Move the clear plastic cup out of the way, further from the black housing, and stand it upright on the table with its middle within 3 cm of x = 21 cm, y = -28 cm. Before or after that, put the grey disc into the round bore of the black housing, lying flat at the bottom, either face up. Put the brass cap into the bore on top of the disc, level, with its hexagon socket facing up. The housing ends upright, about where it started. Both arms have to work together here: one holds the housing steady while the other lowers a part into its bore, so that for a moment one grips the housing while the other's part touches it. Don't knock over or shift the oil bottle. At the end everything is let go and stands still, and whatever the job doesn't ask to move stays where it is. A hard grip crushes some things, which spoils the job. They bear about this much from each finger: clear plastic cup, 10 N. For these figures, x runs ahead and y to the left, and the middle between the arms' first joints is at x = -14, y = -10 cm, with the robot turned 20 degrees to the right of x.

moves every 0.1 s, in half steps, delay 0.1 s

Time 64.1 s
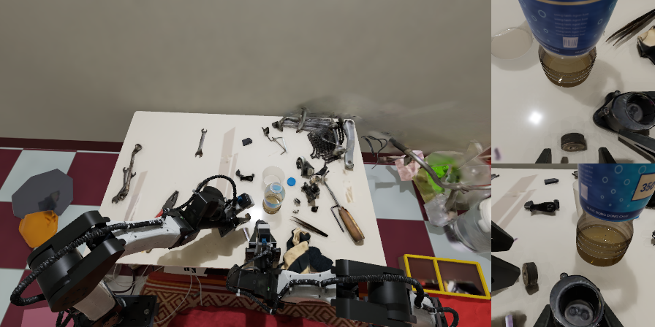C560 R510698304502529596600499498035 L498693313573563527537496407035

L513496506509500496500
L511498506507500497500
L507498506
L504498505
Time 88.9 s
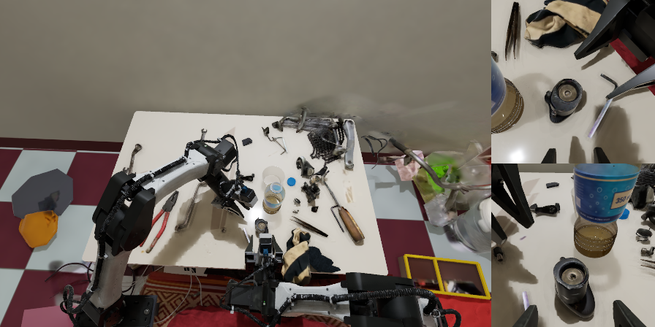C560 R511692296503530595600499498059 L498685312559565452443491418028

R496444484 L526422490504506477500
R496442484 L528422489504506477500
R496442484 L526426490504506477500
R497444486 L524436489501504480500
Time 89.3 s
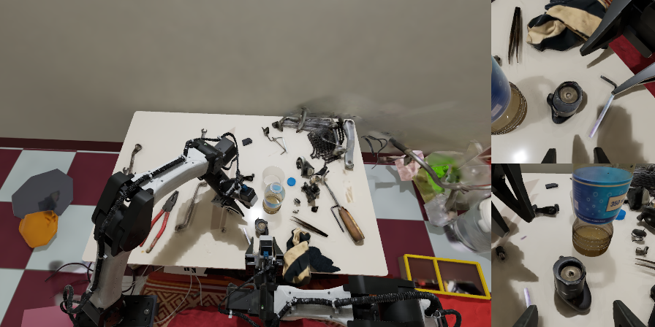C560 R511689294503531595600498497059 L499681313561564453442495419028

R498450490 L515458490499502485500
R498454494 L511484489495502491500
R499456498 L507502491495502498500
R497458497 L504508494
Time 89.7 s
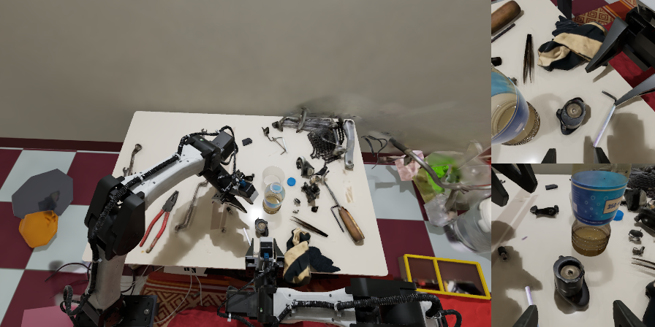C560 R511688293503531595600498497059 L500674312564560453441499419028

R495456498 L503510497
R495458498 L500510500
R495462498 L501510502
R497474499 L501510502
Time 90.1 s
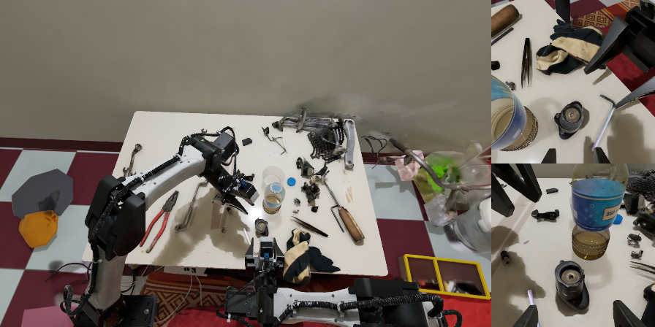C560 R510684293503529596600500497059 L501674311564560452441499419028

R502492499 L501510502
L499510503
R502504499 L499510503
R500504500 L501510502
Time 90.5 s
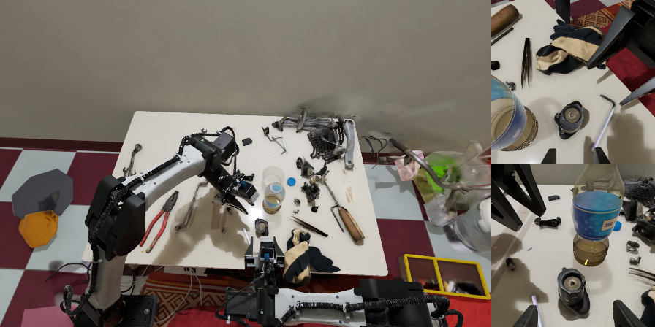C560 R510682293503528596600499497059 L501674311564560452441499419028

R500504500 L501510502
R500504500 L499510503
R500504500 L499508503
R500504500 L498506501
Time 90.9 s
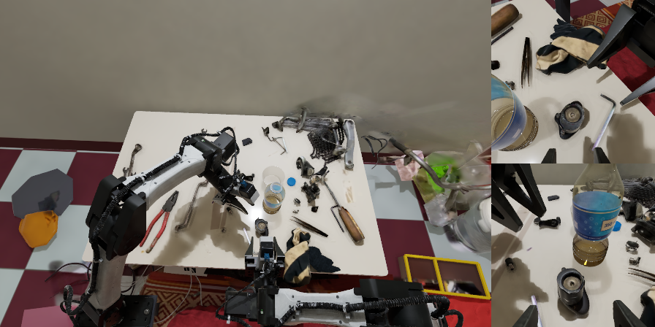C560 R510682293503528596600499497059 L501675311564560452441499419028

R500504500
R500504500
R500504500
R500504500
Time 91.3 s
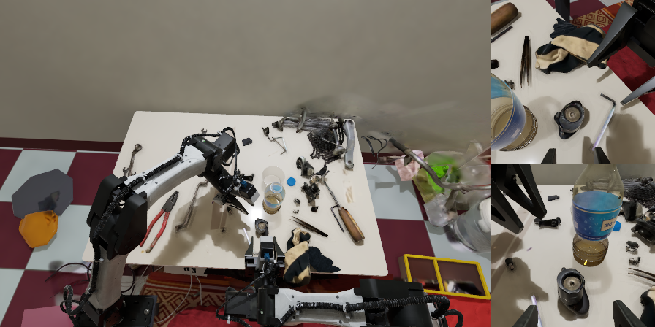C560 R510682293503528596600499497059 L501675311564560452441498419028

R500504500
R500504500
R500504500
R500504500
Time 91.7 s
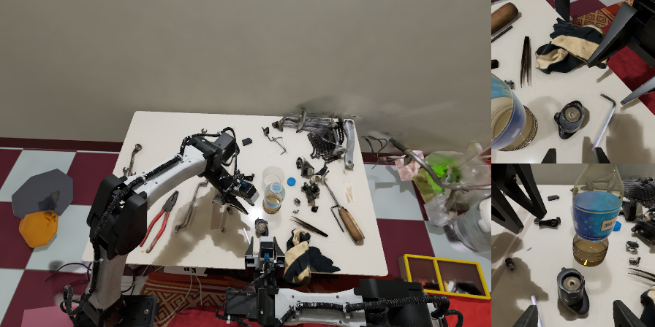C560 R510682293503528596600499497059 L501675311564560452441498419028

R500504500
R500504500
R500504500
hold
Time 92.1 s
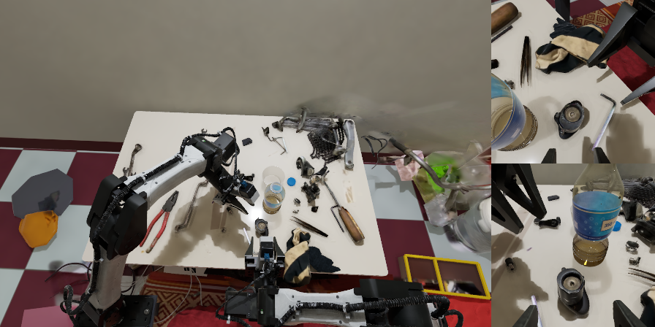C560 R510682293503528596600499497059 L501675311564560452441498419028

done
